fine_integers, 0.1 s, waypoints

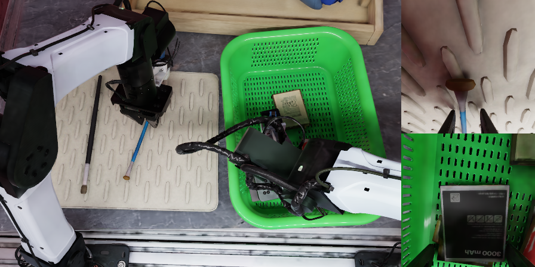R 171 -72 24, 27 6 -96, 23 -97 0, 80. L 285 186 23, -22 6 -97, -26 -97 0, 29. Camera 7 11 705, 34 9 -94, 3 -100 -8
17094,-7175,2415,-30616,-3497,-4248,8016,28498,18589,2345,-30679,4091,3465,2936

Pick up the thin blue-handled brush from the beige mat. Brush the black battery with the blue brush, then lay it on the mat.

17034,-7206,1800,-30782,-3596,-4029,8046,28534,18922,1724,-30601,4134,3332,3034
